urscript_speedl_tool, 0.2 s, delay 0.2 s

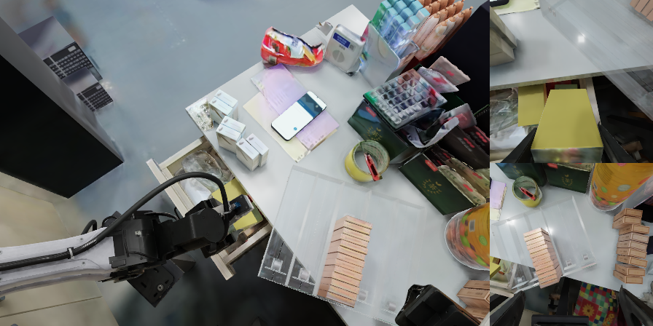R 266 452 -60, 29 88 38, 78 2 -63, 92. L -31 699 101, 56 77 31, 48 0 -88, 56. Camera 1218, 0 95 32, 100 0 0

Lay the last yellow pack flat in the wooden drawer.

speedl(in_tool([0.000, 0.000, 0.000, 0.00, 0.00, 0.00]), a=5) # right
rq_move(0) # right
speedl(in_tool([0.003, -0.003, -0.003, -0.01, 0.03, 0.01]), a=5) # left
rq_move(111) # left
